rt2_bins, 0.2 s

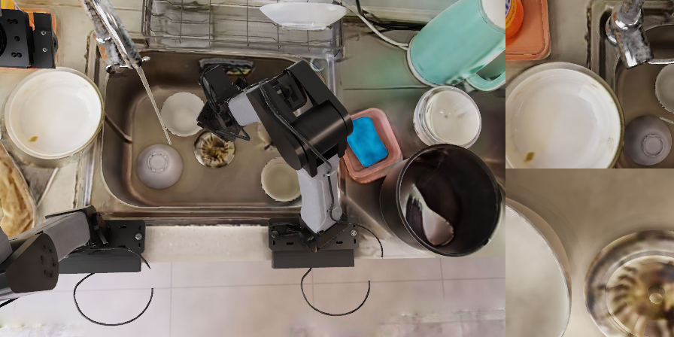R 278 -11 110, 14 24 -96, -44 -85 -28, 40. L 273 270 518, 44 0 -90, -1 -100 0, 92. Camera -5 5 1049, 18 -12 -98, -2 -99 12

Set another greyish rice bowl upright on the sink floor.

0 129 130 123 129 129 127 144 128 128 128 128 128 128 0
